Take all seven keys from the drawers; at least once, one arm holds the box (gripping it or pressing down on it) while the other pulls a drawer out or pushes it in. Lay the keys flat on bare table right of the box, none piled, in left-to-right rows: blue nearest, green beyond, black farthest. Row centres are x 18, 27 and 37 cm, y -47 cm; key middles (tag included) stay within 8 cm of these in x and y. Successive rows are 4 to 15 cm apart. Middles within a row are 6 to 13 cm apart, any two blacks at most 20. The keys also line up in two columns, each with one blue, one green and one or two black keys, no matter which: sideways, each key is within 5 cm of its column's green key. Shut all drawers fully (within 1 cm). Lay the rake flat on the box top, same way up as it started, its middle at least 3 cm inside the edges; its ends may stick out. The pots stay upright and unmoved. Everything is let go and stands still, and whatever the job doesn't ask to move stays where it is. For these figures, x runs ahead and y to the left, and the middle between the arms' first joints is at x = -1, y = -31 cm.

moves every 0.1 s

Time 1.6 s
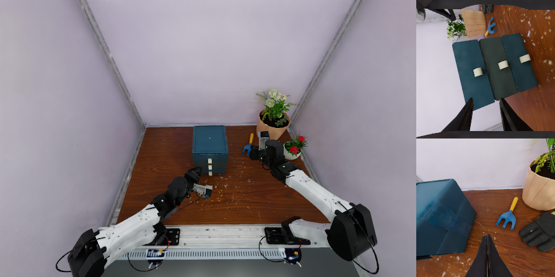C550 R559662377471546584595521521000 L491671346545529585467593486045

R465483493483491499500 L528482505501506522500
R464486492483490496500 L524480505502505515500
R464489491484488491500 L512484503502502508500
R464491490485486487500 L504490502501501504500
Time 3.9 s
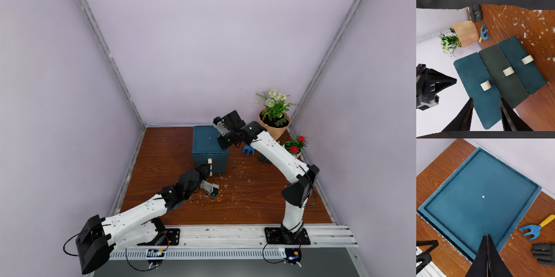C550 R515652378461581545577502563000 L498668347544537582450586488045

R498499499 L501491501
R499500499 L501491502
R498499499 L501491502
R496506499500498499504 L503495509
R494512499 L505499517
R491518499 L507501523
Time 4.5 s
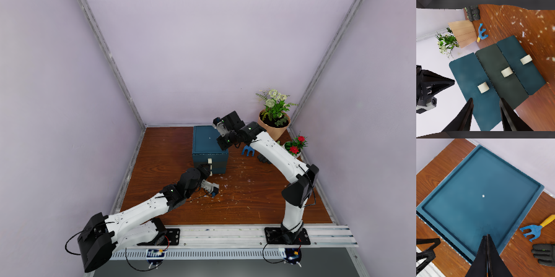C550 R515654378462581544577501564000 L498671350542540581448584486045

R490520499500497500500 L508499526503500497500
R490513501 L511492522504502495500
R492508502503498501500 L512488519505503494500
R495507499 L512485515505503494500
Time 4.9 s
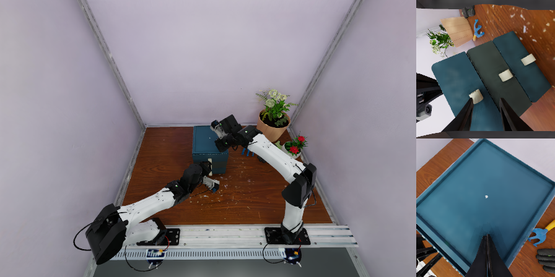C550 R513658379460580545576501565000 L499675356541541582448584485045

R498507497 L512485514505502494500
R500507495 L509486510504502495500
R501507494498499498500 L506486508504501496500
R501508494498499498500 L503487507503500496494
